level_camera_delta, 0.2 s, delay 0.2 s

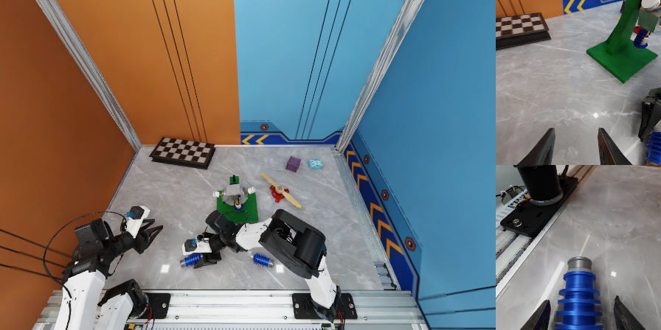R -203 773 199, -80 52 -30, -35 1 94, 61. L -335 665 279, 49 51 71, 83 -1 -56, 43. Camera 796, -1 77 64, 100 1 0

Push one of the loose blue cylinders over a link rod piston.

R501503500500501499501 L500500500500500500501
